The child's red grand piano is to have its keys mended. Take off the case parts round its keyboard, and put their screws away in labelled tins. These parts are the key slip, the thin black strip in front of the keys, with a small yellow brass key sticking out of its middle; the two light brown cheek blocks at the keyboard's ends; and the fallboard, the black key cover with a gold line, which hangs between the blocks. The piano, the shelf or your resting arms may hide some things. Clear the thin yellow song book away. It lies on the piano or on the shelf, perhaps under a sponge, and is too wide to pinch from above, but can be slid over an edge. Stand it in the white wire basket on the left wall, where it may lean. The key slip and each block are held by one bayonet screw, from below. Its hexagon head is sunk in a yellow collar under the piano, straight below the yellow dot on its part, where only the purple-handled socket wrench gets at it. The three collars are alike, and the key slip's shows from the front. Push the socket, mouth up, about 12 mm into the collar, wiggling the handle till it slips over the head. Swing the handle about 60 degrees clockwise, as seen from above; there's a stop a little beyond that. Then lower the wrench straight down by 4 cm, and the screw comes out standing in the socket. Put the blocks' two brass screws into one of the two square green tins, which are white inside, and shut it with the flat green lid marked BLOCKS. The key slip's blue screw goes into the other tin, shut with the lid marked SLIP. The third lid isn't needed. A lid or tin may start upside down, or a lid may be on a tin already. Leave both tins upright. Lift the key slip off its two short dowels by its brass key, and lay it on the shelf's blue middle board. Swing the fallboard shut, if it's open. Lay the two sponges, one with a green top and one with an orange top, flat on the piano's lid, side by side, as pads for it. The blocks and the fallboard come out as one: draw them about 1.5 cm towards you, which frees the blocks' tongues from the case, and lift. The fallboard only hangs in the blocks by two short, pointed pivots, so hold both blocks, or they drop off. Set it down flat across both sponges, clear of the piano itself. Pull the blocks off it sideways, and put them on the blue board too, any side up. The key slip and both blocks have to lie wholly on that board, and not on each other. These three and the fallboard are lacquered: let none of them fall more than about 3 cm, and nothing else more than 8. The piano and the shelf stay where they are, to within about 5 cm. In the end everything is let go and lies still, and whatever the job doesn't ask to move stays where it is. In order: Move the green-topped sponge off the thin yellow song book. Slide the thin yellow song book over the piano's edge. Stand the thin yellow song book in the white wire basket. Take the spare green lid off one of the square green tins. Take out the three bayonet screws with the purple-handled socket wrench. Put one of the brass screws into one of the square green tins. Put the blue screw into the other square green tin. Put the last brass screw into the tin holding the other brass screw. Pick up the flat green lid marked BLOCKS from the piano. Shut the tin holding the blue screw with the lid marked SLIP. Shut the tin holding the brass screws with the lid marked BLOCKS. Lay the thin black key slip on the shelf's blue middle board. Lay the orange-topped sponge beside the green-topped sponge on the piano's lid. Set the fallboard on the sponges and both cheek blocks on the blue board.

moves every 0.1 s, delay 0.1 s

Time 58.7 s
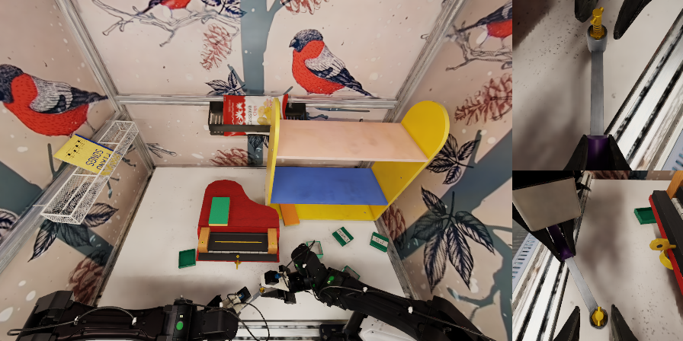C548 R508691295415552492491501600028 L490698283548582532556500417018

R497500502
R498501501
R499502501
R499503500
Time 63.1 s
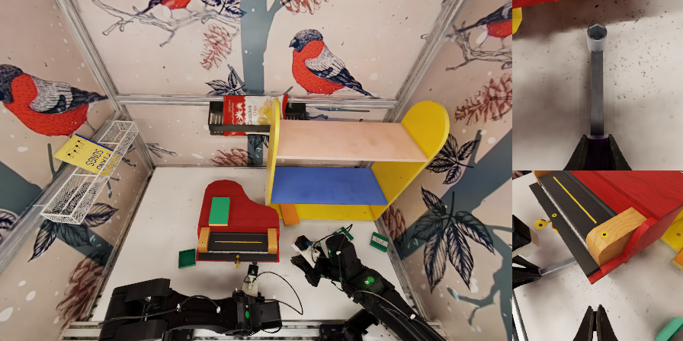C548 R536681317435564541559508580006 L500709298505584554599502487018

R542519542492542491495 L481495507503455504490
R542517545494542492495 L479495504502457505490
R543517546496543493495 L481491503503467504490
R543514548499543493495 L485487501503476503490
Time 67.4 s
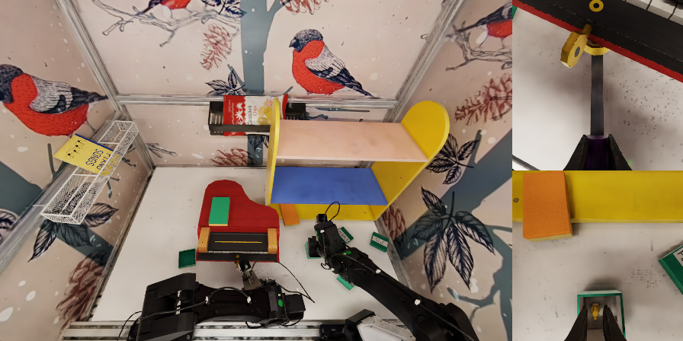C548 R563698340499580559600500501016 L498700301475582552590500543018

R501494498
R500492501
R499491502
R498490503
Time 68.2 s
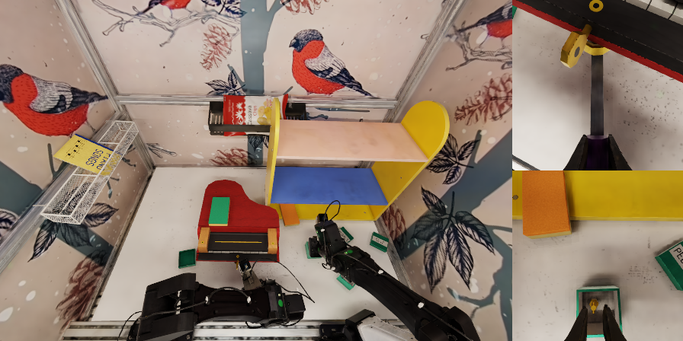C548 R563697340500581558600500501016 L498700301475582552590500543018

hold
L497498503504504501490
L495495506507508502490
L495494504507512501490
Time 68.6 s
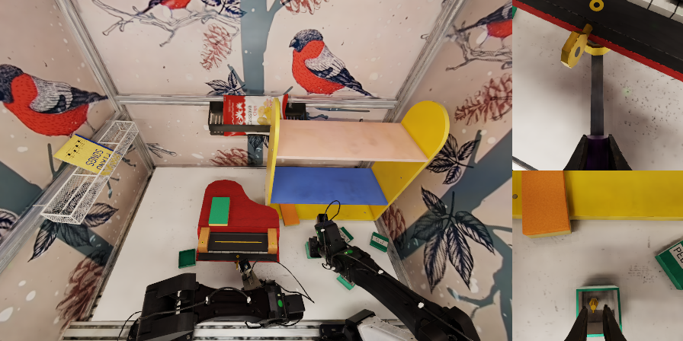C548 R563697340500581558600499501016 L498700301475582552590501543018

L497492503507513500490
L495492504507515500490
L494492504507517500490
L491492504507520500490
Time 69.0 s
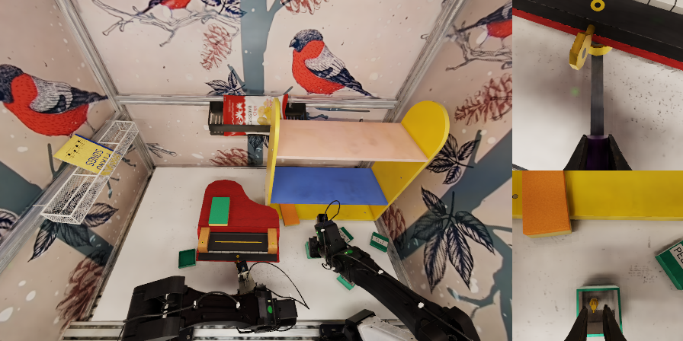C548 R563697339500581558600499501016 L496700300481581555595500532018

L490492504507522500490
L487494505506524500490
L485496506504525501490
L484495508505527501490
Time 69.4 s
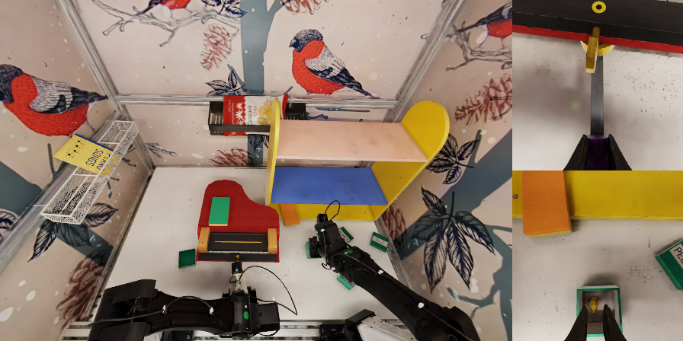C548 R563697339500581558600499501016 L490700298496581559600499508018

L484495509505528501490
L486495511505528501490
L488494513505527501490
L490493514506525501490
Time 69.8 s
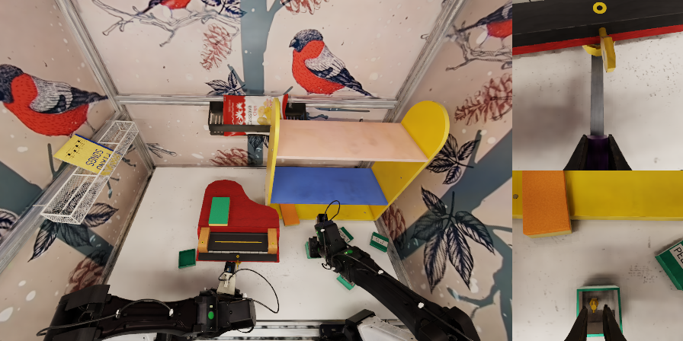C548 R563697339500581558600499501016 L483700299514581557598498478018

L492493515506523500490
L495493515507520499490
L498492515507518499490
L501491515507514498490
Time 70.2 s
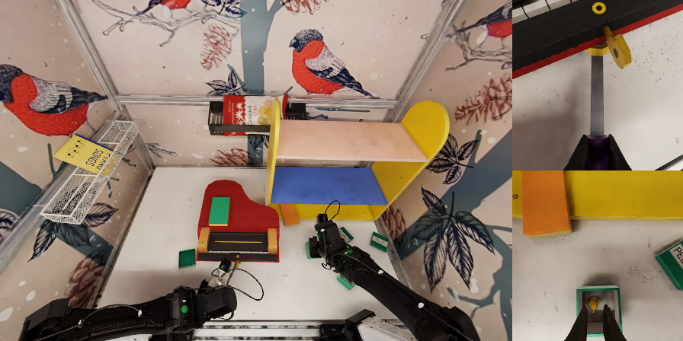C548 R563697339500581558600499501016 L477700301526581552589500455018

L504491514506511497490
L506490513506508496490
L508490512505507495490
L505496506501503497490
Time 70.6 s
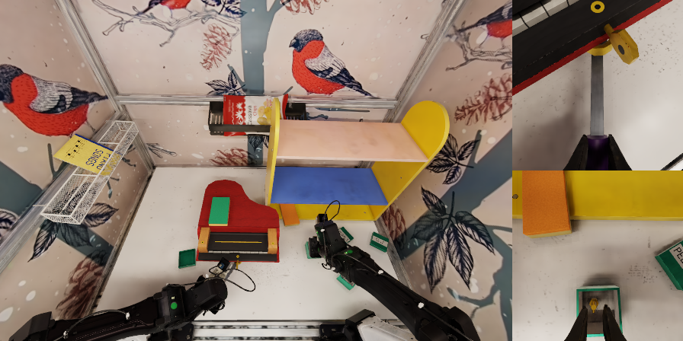C548 R563697339500581558600499501016 L475700302531581550583503444018

L502502499497501499490
L503501499497499498490
L504501500497499498490
L504500500498499498490
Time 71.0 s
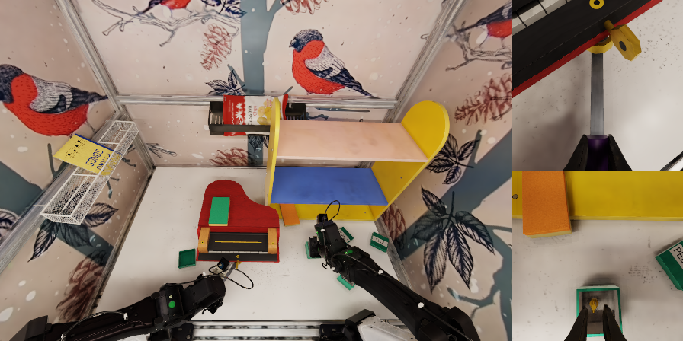C548 R563697339500581558600499501016 L474700302531582548581503442018

L504500500498499498490
L504499500499499498490
L504499500
L504499501499499497490
L504498501499499497490
L504498501
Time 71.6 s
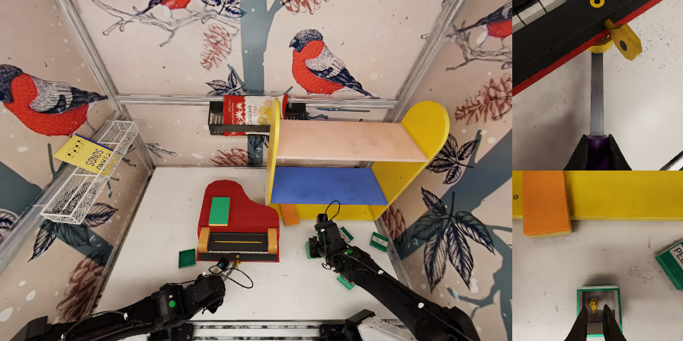C548 R563697340500581558600499501016 L474700302532582547582502442018

L504497501
L504497501
L504497501
L504496502
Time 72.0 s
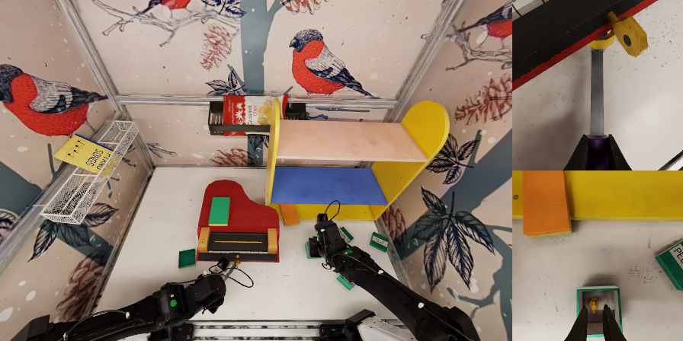C548 R563697340500581558600500501016 L474701302531583546582501443018

L505495502
L504495502
L504495502
L504495502
L504496502
L504496502
L504496502
L503496502
L502497501
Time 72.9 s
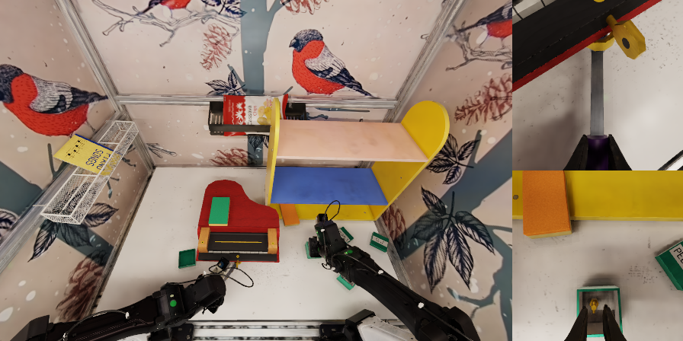C548 R563697340500581558600500501016 L474701302532583547582500443018

hold
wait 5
R493503490500491502500 L500506500500500501490
R485506480500482503500 L499511500499500502490
R477502471501472506513 L499517500
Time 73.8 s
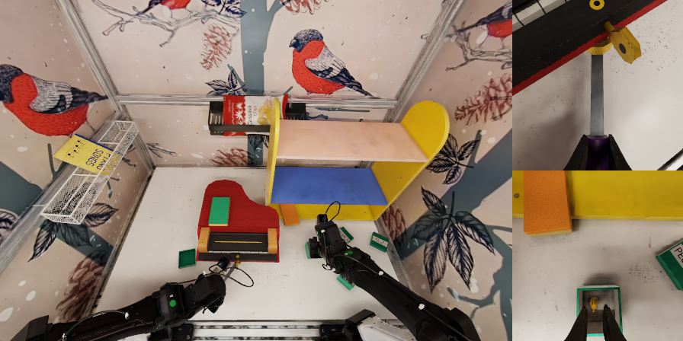C548 R563698338498581558600500504016 L475700302532582547582500443018

R471495469503466508513 L498521500499501502490
R467489469505462509507 L494521503500507500490
R466488467506460509500 L490521506501514499490
R464490464505458509500 L487523508500520499490
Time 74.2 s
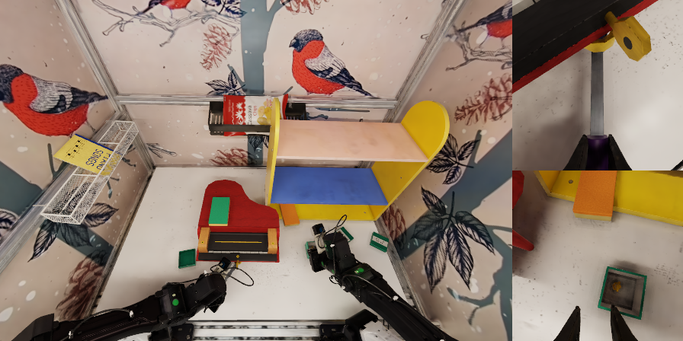C548 R556695330475576560594505534028 L474704304533583546581501441018

R465492461504457509500 L487523508500523500490
R464491459503456509500 L505515492500520502490
R464490457503456509500 L521506478501513502490
R461485456505454510500 L531495464501511502490
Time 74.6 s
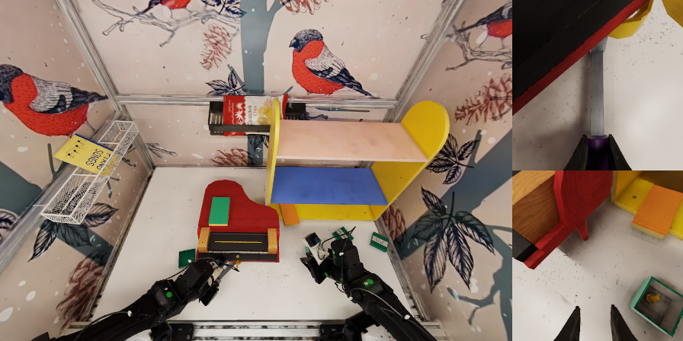C548 R546691321447569550574507567028 L471708306538583540571502429018

R459479456506453511500 L527488462499506502490
R460479455505453512500 L522481467499500501490
R462478455505454512500 L518482468499498502490
R462477455505455513500 L516486466498499501490
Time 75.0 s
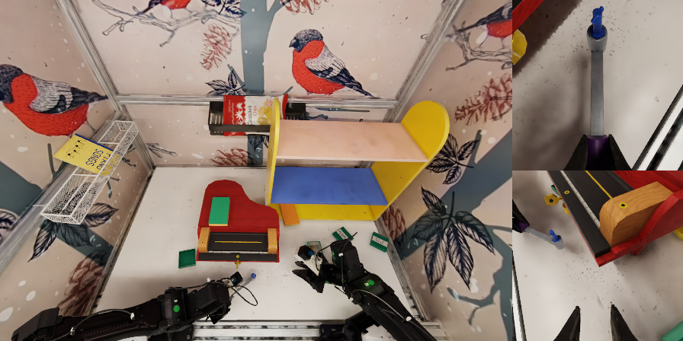C548 R536687310426561528540506592028 L484702293546582535557503418018

R463477455506455513500 L516487467497499500490
R459486464505466511500 L507494480497497500490
R455495475504477509500 L499500492498495501490
R467497486502488507500 L492506501499494502490
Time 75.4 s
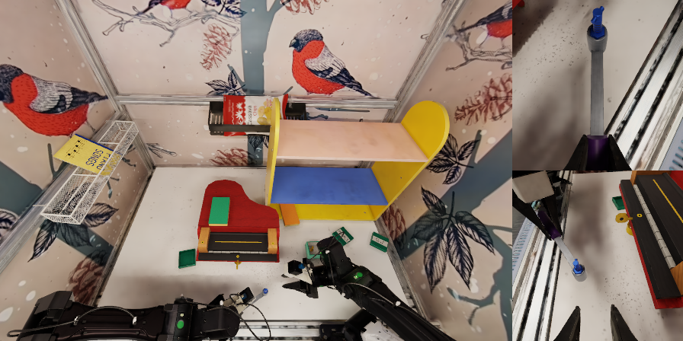C548 R526685300417555502504503600028 L492696282550581531552500415018

R482497497501496505500 L491507502499495503490
R494496504499501503500 L492507501499497503490
R498498502 L492507500499498503490
R499500500497500501500 L493507500500498503490
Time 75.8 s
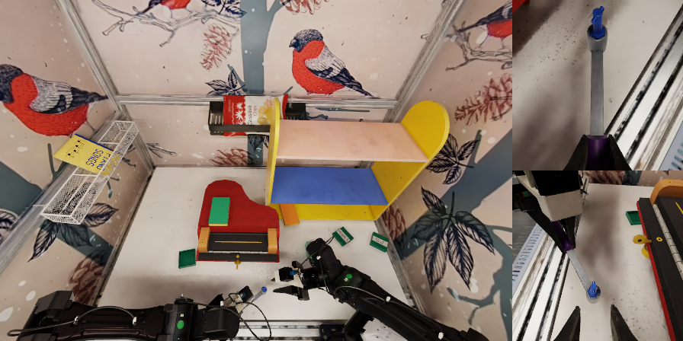C548 R518684297414551495493497600028 L491696283549581532555499417018

R500501499496500500500 L494506500
R500501498496499500500 L496505500
R500501498497499500500 L496505500
R500499498 L497504500
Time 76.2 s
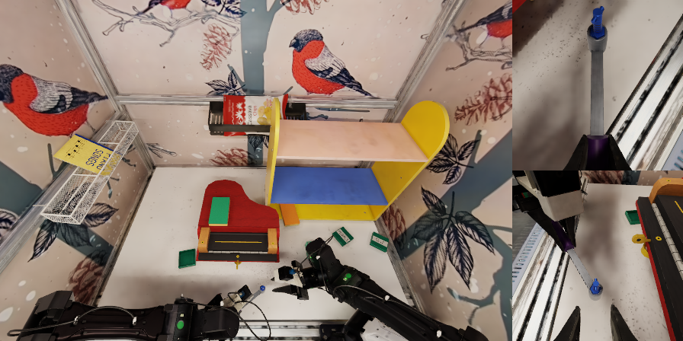C548 R517685297414551495493499600028 L490696283548582533557500418018

R500498498 L498504499
R500498498 L498503499
R500499498 L499502499
hold
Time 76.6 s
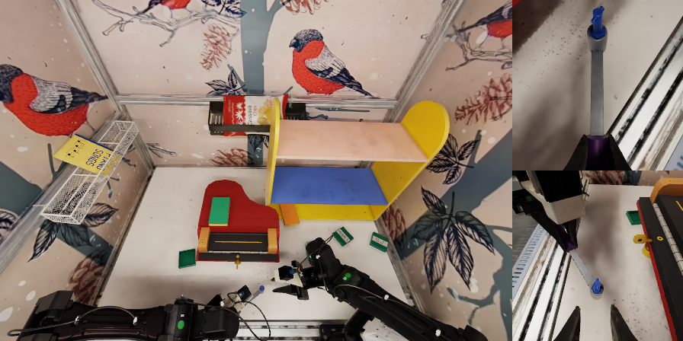C548 R517685297414551494493500600028 L490697283547582533557500418018

hold
hold
hold
hold
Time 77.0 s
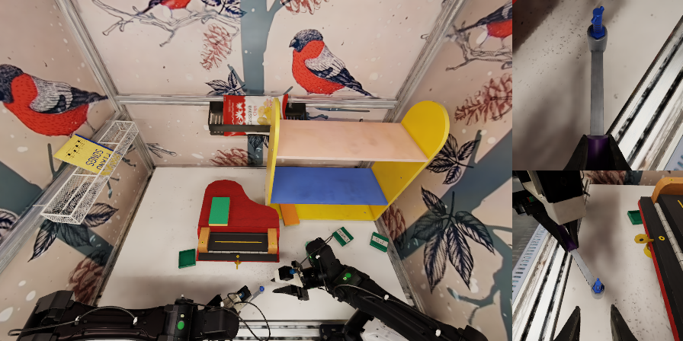C548 R517685297414551493492500600028 L489697283547582533557501418018

hold
R491503501
R483508501
R478511502
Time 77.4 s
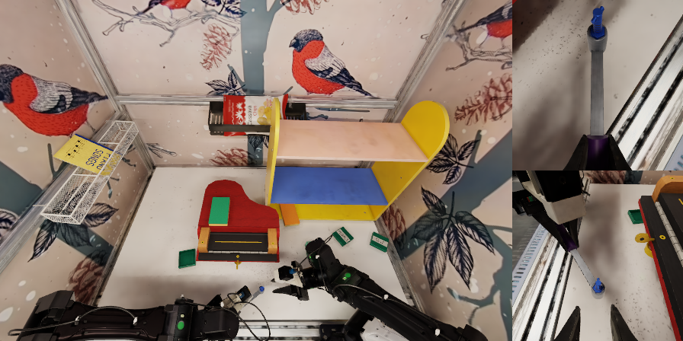C548 R517686296414551492492502600028 L489697283547582533557501418018

R477511504502502501500
R479510506503504502500
R480511506504504502500
R486508507504504501500
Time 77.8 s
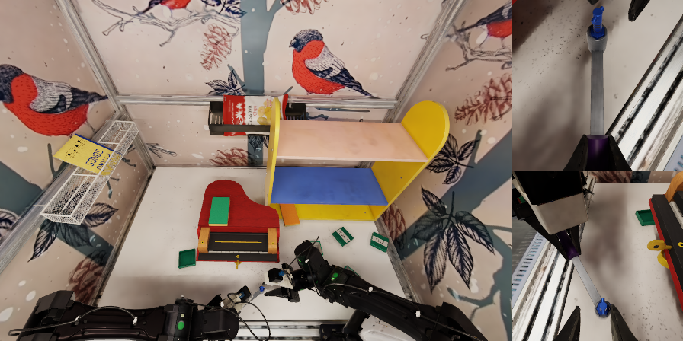C548 R510689295415551489489504599028 L489697283547582533557501418018

R492504507504504501500
R497501507504504502500
R498501506503503501500
R499502504503502501500
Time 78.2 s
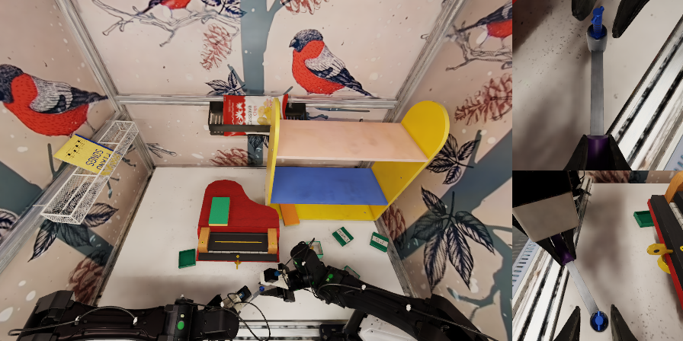C548 R507690296414550491491503600028 L489697283547582533557501418018

R500503503503502500500
R500503502
R500503501
hold
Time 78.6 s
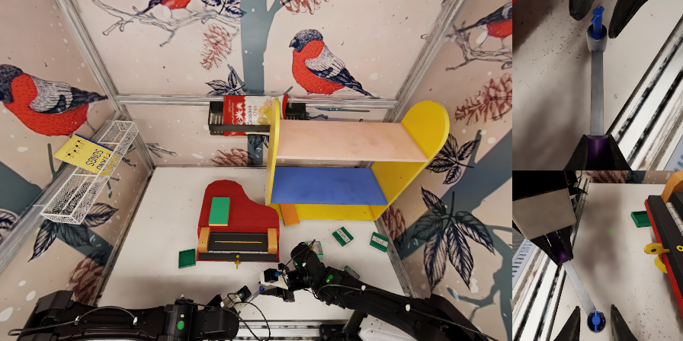C548 R507690296414550493492501600028 L489697283547582533557501418018

hold
hold
R500500500499500500472
R500501499499500500472
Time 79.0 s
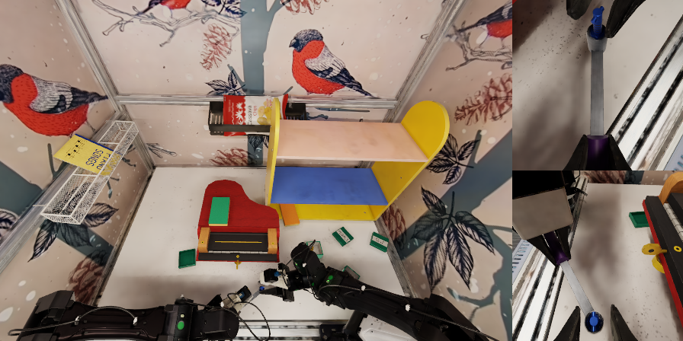C548 R507690297414550494493500600028 L489697283547582533557501418018

R500501499499500500489
R500501500500500500495
R500500500500500500495
R500500500500500500495
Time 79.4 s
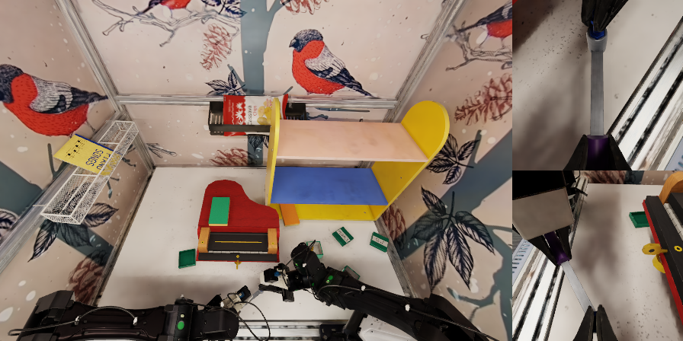C548 R507691297414550494493500600006 L489698283546582533557501418018

R500487500
R500473500
R500469500
R500469500
R501482499
R502492498
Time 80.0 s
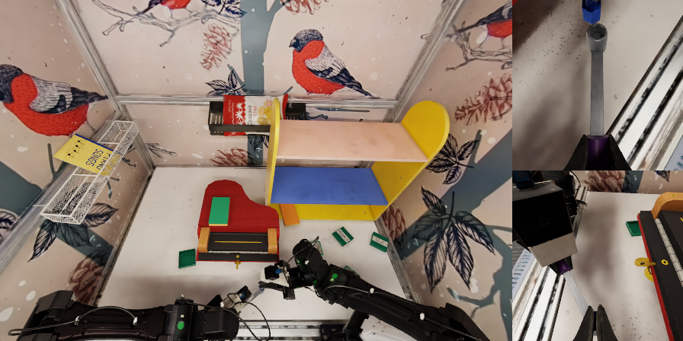C548 R507684297413549495493499600006 L490697283547582533557501418018

R500493499
R499490501
R498489502
R498490502
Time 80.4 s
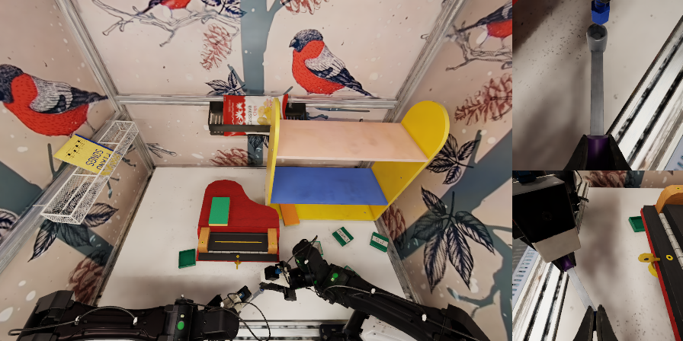C548 R508684296414551493493501600006 L490697283547582533557501418018

R499493501
R500497500
hold
hold
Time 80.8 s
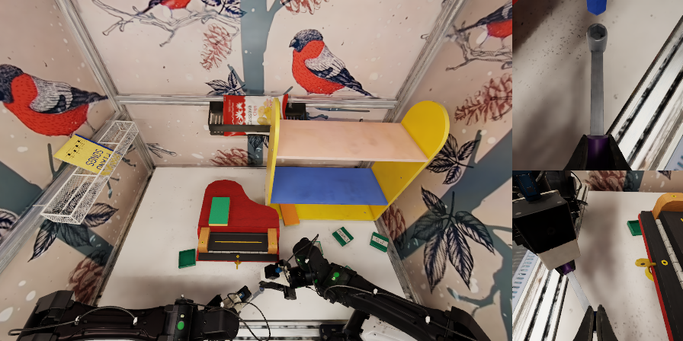C548 R507682297414550494493500600006 L490697283547582533557501418018

hold
R515501501500500500495 L508500504500493499490
R531502501499499500495 L516501508499486497490
R553508504497506497495 L525502514500475496490
R567518502494510492495 L534497519501466493490
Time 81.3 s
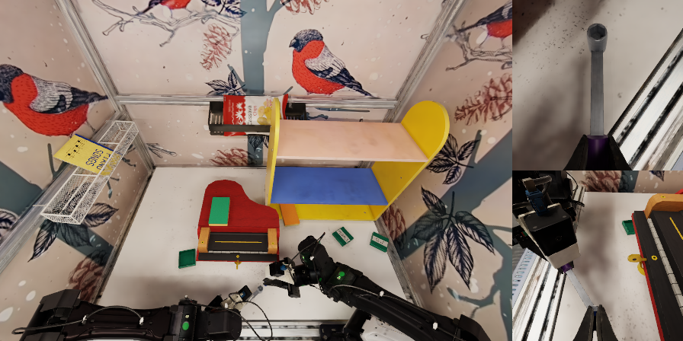C548 R512680300413549498497499600006 L489701284541584535562503422018

R574525500492515489495 L536495523502460492490
R576526500490517487495 L533496527503455493490
R576531498487518486495 L528499529504453494490
R575533496485518487495 L522501530504452496490
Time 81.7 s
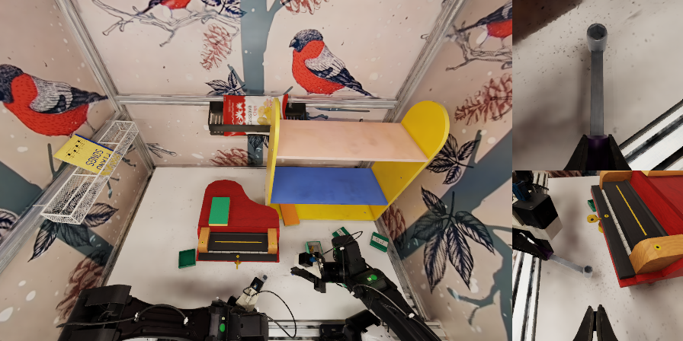C548 R537681308420556520523497597006 L500703288526584547585503448018

R573529494486517487495 L518502529504452497490
R572526493488516488495 L514503529504452498490
R569523493490515488495 L512504528504453500490
R568522495491515488495 L510506526503453502490
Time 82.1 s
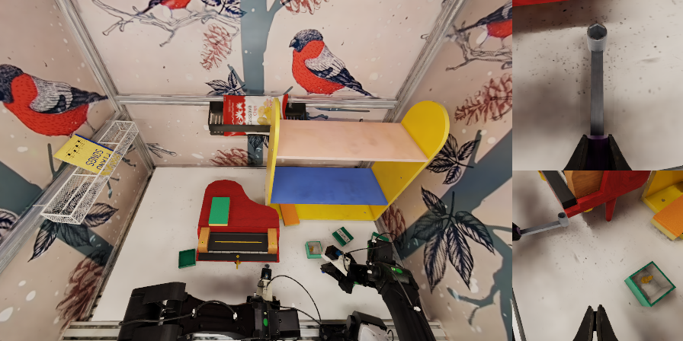C548 R561688312436568535549502587006 L511705294510584554599499484018

R566520498492515488495 L512505526502458504490
R565518501492517488495 L512503526501462506490
R541513499494510492495 L512500526501471507490
R519509496496504496495 L512497524500479508490
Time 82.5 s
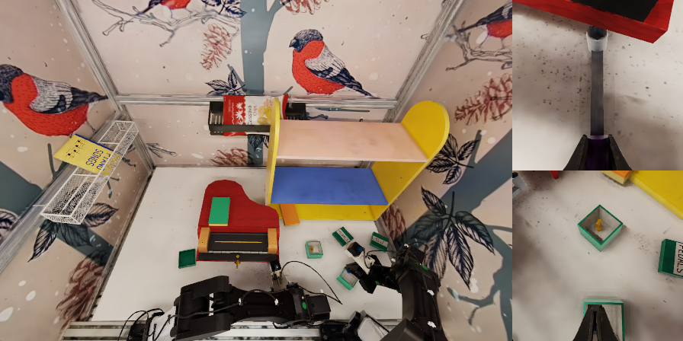C548 R585693314454578543569501572006 L524709302491584554596494526018

R502507494497499500495 L503492515501488510490
R497507493496498502495 L495487507501493511490
R496506493496499503495 L485489500501497511490
R495506493496499503495 L482492499501498511490
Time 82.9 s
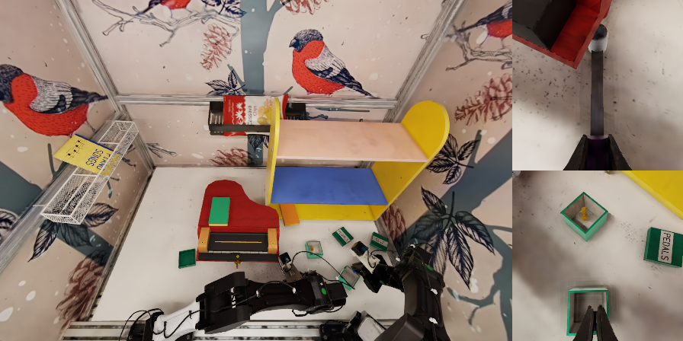C548 R591694315461581544572497570006 L534707308483584552591492541018

R495505493497499503495 L481497500501499510490
R495504494497500503495 L483498501501499509490
R496503495497500502495 L485498502501499508490
R496503496498500502495 L486498501501499508490
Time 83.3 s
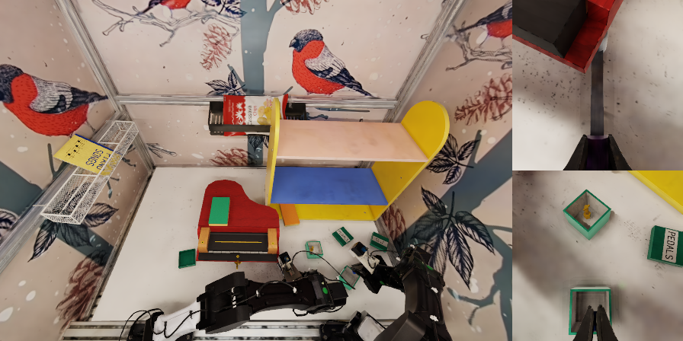C548 R591695314460581543571498570006 L533706308481583552590494542018

R497502497 L488498501501499507490
R498502497 L491499501501500506490
R498502498 L494499501501500504490
R499502499 L496499501
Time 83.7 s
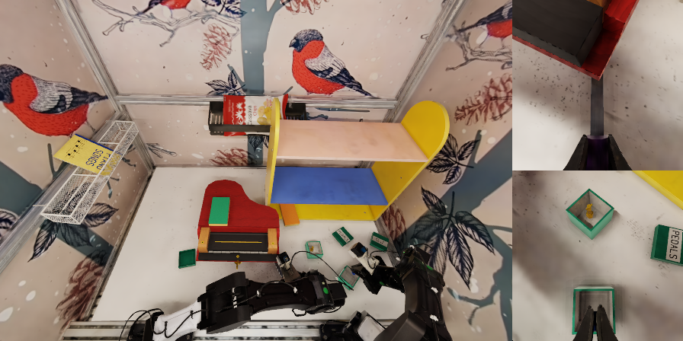C548 R590695313459581542571500570006 L530705308476582552590499543018

hold
hold
hold
hold
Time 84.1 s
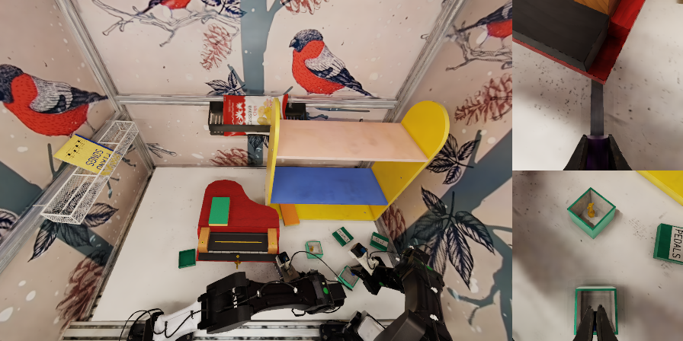C548 R590695313458581541571501570006 L529705308475581552590501543018

R499514497499500501495 L501495500
R497528493498500502495 L501491501
R498532494 L501488501500500498490
R502527499 L500486500
R509518508505500496495 L499488499
